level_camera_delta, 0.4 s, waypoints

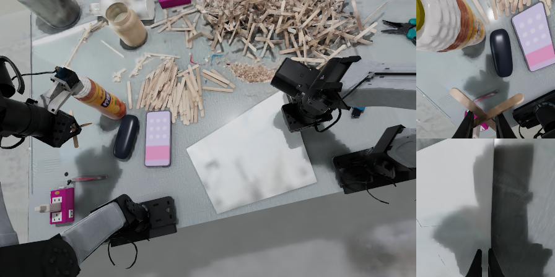R 123 690 177, -12 99 -7, 96 13 25, 9. L -399 512 143, -3 99 11, 90 8 -44, 26. Camera 705, -16 97 20, 99 16 0

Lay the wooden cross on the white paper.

R499498501500499502493 L634523484491560500493
